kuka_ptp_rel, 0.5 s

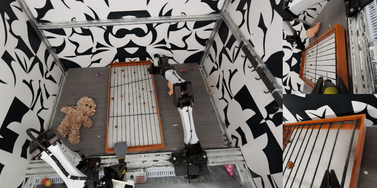R joints 9 148 125 -16 -28 16, 644 -126 81, 60 57 -57, 30 -81 -50, 0. L joints -138 79 52 -63 -66 -26, -53 53 183, 63 -65 -43, -58 -2 -82, 20. Camera -187 -31 980, 56 -2 -83, -6 -100 -1

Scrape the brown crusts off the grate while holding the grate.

R: GRIP(0.1)
L: PTP_REL {A1 -1.25, A2 -4.18, A3 -7.21, A4 13.19, A5 -0.84, A6 8.01}
L: GRIP(0.0)
